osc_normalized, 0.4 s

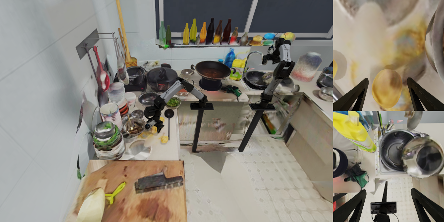R 268 -328 310, 45 -1 -89, -2 -100 0, 92. L -309 699 22, -25 17 -95, 57 82 -1, 82. Camera -1185 580 1019, 74 2 -67, 2 -100 -1

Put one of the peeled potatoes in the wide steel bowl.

[0.000, 0.000, 0.000, 0.000, 0.000, 0.000, -1.00, -0.003, 0.003, 0.005, 0.000, 0.000, 0.000, -0.79]
